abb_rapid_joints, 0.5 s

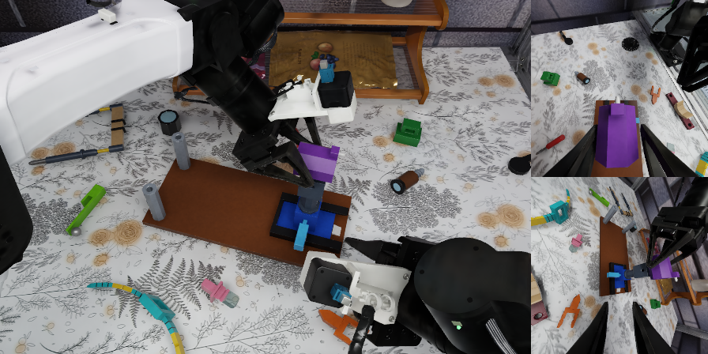R joints 66 42 30 -24 26 -32, 171 -101 160, 69 47 -56, 71 -29 64, 33. L joints -37 120 110 -63 42 63, 304 -60 167, -23 -66 -71, -96 29 4, 58. Camera -30 4 590, 59 -2 -81, -2 -100 1
T_ROB_R: MoveAbsJ [66.2,42.4,29.6,-24.4,26.0,-31.7], vmax, fine, tool0;
T_ROB_R: g_MoveTo 32.7;
T_ROB_L: MoveAbsJ [-36.6,120.3,109.7,-63.1,42.3,62.6], vmax, fine, tool0;
T_ROB_L: g_MoveTo 57.6;

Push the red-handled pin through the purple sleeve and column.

T_ROB_R: g_MoveTo 32.5;
T_ROB_L: MoveAbsJ [-35.4,120.1,112.1,-66.0,42.2,64.5], vmax, fine, tool0;
T_ROB_L: g_MoveTo 57.8;
